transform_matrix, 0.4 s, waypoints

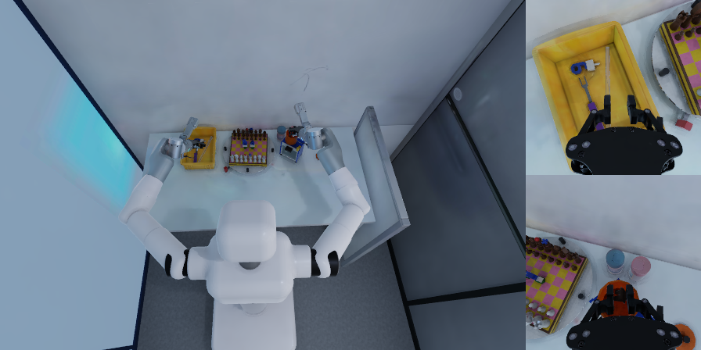R 688 -194 228, 72 26 -65, 34 -94 0, 16. L 651 282 153, 64 -21 -74, -31 -95 0, 21. Camera -175 -29 1339, 47 -1 -88, 0 -100 1
right matrix: 0.606 0.343 0.718 0.688 0.225 -0.939 0.259 -0.194 0.763 0.004 -0.646 0.228; gripper: 0.016
left matrix: 0.704 -0.313 0.637 0.651 -0.231 -0.950 -0.211 0.282 0.671 0.001 -0.741 0.153; gripper: 0.021

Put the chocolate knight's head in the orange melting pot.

right matrix: 0.600 0.355 0.717 0.690 0.230 -0.935 0.271 -0.193 0.766 0.002 -0.643 0.230; gripper: 0.000
left matrix: 0.709 -0.309 0.633 0.649 -0.233 -0.951 -0.203 0.282 0.665 -0.004 -0.747 0.153; gripper: 0.022
